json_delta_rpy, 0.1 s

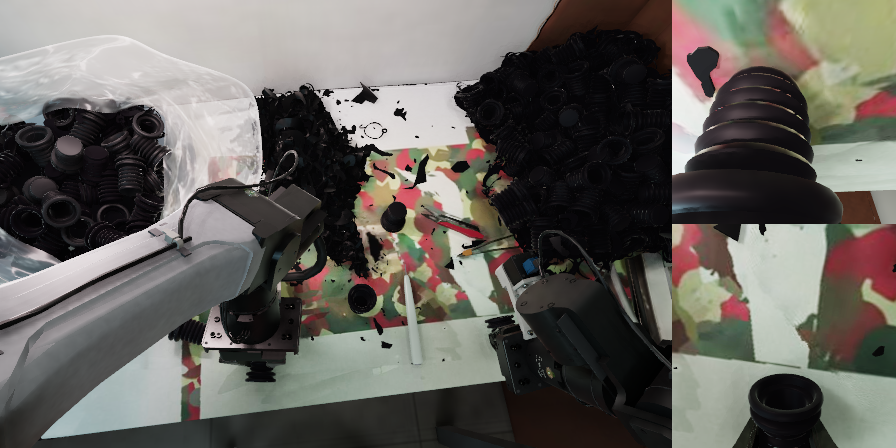R 190 -205 18, 33 6 -94, 16 -99 0, 27. L 192 116 22, -38 4 -93, -11 -99 0, 26. Camera 148 48 541, 39 -7 -92, -9 -100 4

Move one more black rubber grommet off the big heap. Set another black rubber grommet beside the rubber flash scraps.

{"right": {"grip": 0.18}, "left": {"position": {"x": 0.0, "y": 0.0, "z": 0.4}, "grip": 0.16}}
